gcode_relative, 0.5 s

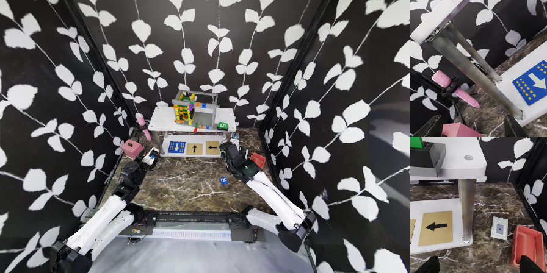R 299 -213 308, 87 -19 -47, -16 -98 9, 77. L 296 248 254, 99 -7 -12, -13 -77 -63, 59. Camera -125 -57 908, 64 0 -77, 2 -100 2

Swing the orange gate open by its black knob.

T1 G91 G1 X-4.7 Y33.9 Z50.2 A0.9 B-0.7 C0.3 S76.3
T2 G91 G1 X-10.5 Y-23.3 Z29.4 A8.3 B-3.8 C-6.6 S58.5
